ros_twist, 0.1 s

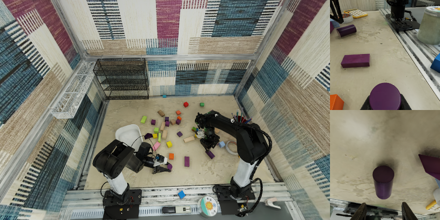R 232 -212 64, -31 -19 -93, 53 -85 0, 44. L 136 50 42, -21 -94 -28, -98 21 0, 29. Camera -119 76 889, 63 -2 -78, -4 -100 -1

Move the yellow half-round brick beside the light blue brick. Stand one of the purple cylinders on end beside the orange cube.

right_twist: {linear: {x: -0.013, y: -0.001, z: -0.073}, angular: {x: 0.00, y: 0.00, z: 0.00}}
right_gripper: {position: 0.044}
left_twist: {linear: {x: 0.000, y: 0.000, z: 0.000}, angular: {x: 0.00, y: 0.00, z: 0.00}}
left_gripper: {position: 0.000}
